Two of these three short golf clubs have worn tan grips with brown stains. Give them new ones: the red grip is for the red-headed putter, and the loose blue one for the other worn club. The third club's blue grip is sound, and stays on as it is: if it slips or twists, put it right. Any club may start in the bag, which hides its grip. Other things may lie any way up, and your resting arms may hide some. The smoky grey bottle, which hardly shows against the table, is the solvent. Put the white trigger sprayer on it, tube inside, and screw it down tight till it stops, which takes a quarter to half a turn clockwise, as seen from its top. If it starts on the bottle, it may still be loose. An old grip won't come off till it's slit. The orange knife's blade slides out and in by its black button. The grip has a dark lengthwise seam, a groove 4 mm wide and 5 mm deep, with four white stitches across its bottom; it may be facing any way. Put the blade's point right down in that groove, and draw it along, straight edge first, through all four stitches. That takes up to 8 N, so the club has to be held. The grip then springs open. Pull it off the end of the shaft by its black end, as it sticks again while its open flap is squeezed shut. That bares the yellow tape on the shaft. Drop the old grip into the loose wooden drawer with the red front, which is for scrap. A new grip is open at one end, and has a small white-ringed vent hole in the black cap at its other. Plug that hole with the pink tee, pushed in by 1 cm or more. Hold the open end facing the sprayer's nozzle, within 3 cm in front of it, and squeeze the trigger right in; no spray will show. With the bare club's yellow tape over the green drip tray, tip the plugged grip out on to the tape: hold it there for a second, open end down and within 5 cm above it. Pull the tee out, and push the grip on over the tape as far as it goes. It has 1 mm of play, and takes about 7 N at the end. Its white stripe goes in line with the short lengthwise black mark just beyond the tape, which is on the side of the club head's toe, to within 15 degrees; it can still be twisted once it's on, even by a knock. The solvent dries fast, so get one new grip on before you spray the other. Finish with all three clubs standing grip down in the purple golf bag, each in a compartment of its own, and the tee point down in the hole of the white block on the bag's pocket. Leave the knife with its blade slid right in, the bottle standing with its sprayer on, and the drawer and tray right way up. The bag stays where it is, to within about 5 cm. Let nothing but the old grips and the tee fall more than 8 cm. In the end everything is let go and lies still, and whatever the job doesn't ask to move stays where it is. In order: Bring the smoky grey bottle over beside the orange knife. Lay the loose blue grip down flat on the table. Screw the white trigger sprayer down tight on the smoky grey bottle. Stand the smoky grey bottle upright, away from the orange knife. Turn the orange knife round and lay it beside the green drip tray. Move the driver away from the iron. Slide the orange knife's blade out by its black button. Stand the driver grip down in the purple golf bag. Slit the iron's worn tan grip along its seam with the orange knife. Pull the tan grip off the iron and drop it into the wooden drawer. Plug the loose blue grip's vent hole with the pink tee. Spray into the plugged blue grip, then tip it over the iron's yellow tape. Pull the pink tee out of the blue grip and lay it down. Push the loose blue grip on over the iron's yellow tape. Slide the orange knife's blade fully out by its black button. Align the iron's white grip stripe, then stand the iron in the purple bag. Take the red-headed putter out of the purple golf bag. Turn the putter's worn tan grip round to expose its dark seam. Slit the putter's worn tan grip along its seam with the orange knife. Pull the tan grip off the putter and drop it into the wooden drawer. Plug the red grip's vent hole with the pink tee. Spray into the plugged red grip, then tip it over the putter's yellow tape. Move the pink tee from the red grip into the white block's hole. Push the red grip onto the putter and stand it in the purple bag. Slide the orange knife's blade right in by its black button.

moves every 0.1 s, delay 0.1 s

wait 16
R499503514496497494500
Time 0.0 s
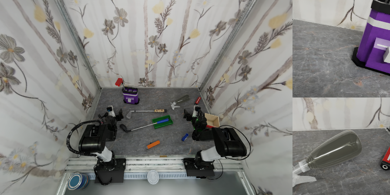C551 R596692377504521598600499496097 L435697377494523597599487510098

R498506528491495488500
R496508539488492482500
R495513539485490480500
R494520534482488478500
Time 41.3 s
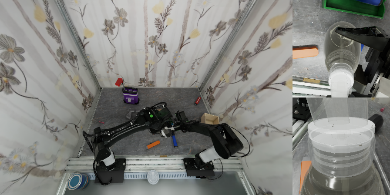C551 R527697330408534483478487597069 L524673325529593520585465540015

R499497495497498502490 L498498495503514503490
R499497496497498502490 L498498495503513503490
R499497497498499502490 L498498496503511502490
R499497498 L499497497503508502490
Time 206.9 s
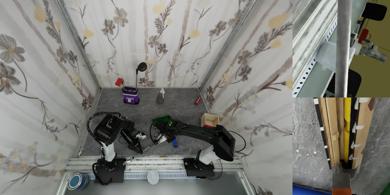C551 R540710324505599515447490584017 L494703294568528433539408502011

R498496505
R498498504
R498498504
R498498504
R498498504
R498498504
R498498504
R498498504
R498498504
R498498504
R498498504
R503485505
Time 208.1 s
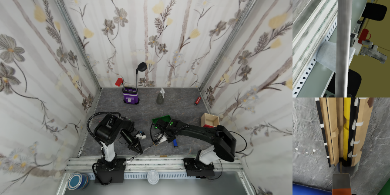C551 R540709324504599516446489583017 L494703294568528433539408502011

R508472506501501501490
R512472508498504504490
R515480505494506506490
R515500502489509510490
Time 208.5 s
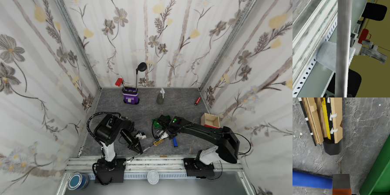C551 R543701331502598521452482586017 L494703294568528433540408502011

R512512501485510514490
R508518501484511519490 L500491503504502499490
R503519501485511522490 L501482506506504498490
R499516502488510525490 L502482506506504498490
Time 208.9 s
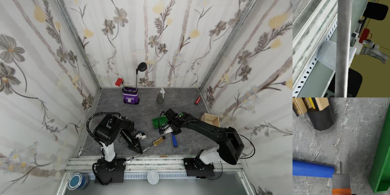C551 R552705336496599512469487594017 L493702293566531431542409500011

R496513504490510527490 L504486507505501496490
R497511505491510528490 L507492511509503493490
R497509505492510529490 L509496517514506490490
R498508504493510530490 L512498524519509488490
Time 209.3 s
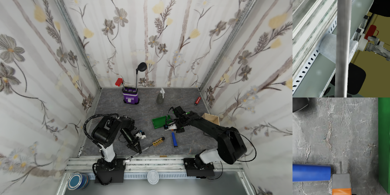C551 R558710340479598508488489599017 L492700295561536429546411495011

R499506502494510530490 L513500526521511486490
R499504501496510531490 L512502525520512486490
R499501500497510531490 L511504524520512486490
R499499498498510531490 L511504524520513486490
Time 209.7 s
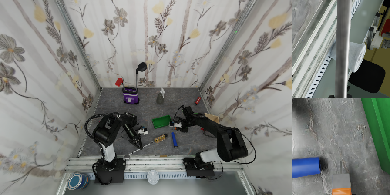C551 R565714343462592510508493599017 L493701301555545430540412475011

R499497498499510532490 L512504524521514486490
R499495497501510532490 L513504525521514486490
R499493496502510532490 L513505524521514486490
R497493496503509531490 L513506525521514486490
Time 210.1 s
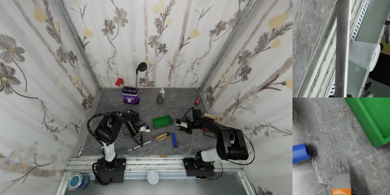C551 R572716343446582518527496596017 L493703307547555431533416457011

R496493497505508530490 L514507526522515485490
R490499497504504524490 L515507526521514485490
R485504497503500519490 L516507524519513485490
R482506497502497515490 L516506522517511485490
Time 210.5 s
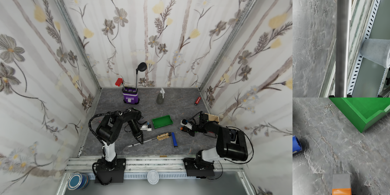C551 R576718343438573527537498593017 L494705312541563434525423441011

R483503498502497513490 L516504519514509486490
R484502497502497512490 L516503518513509486490
R484501496501498512490 L517502518513508486490
R484503495501497512490 L518502519513508486490
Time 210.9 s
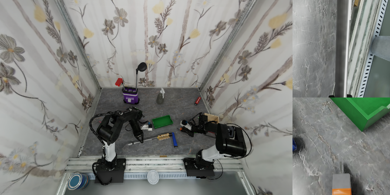C551 R576720344436572528537496593017 L494706314537568437521427434011

R484503494500497512490 L518502519512508486490
R485501493499498511490 L518501519512508486490
R486501491498498509490 L518502518512508486490
R487501490497498509490 L518501515510507486490
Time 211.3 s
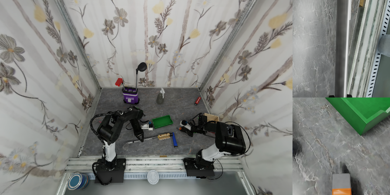C551 R575721345434569530536495593017 L494707316535571439517431430011

R487501490497498508490 L518500514508506486490
R488501490497498508490 L518499513507505487490
R488501490496498508490 L517498513507504487490
R488501489496498508490 L517498512507504487490
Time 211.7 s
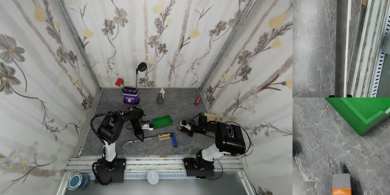C551 R575721345434569530536495593017 L494708317535572440516432428011

R488501490496498508490 L517498512506504487490
R488501490496498508490 L518498512506504487490
R488501490496498508490 L518498512506504487490
R488501490496498508490 L517498511506504487490
R488501490496498508490 L517498511506504487490
R490501490497499507490 L517498511506504487490
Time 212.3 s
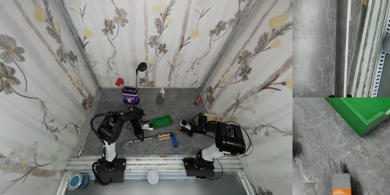C551 R574721345432567529536496593017 L494708317534572440515433428011

R492501491497499505490 L517498511506504487490
R494501493497499504490 L517498511506504487490
R495501494497500503490 L517498511506504487490
R495501494497500503490 L516498510505503488490
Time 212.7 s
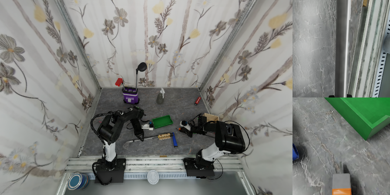C551 R573721344430566529536497593017 L495708318535573441512434426011

R495501494498500503490 L513497506503502490490
R495501494498499503490 L509497503501501493490
R496501494498499502490 L507497501500500495490
R496501494497499502490 L506497500499500495490
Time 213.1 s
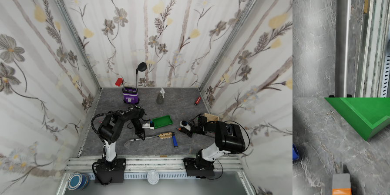C551 R573721344430566529536497593017 L497708320538573443508436424011

R496501494497500502490 L506497500499499496490
R496501494497500502490 L506497500499499496490
R496501494497500502490 L506497500499499496490
R496501494497499502490 L505497500499499496490
R496501494497499502490 L505497500499499496490
R496501494497500502490 L505497500499499496490
R496501494497500502490 L505498500499499496490
R496501494497500502490 L505498500499500497490
R496501494497499502490 L505497500499500497490
R496501494497499502490 L504497500499499497490
R496501494497500502490 L504497500499499497490
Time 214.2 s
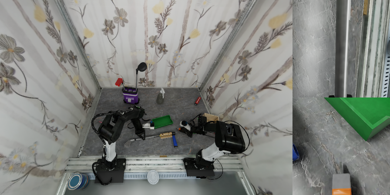C551 R573721344430566529536497593017 L497708320538572443507436424011

R496501494497500502490 L504497499499499497490
R496501494497500502490 L504497499499499497490
R496501494497500502490 L504497500499499497490
R496501494497499502490 L504497500499499497490
R496501494497499502490 L504497499499499497490
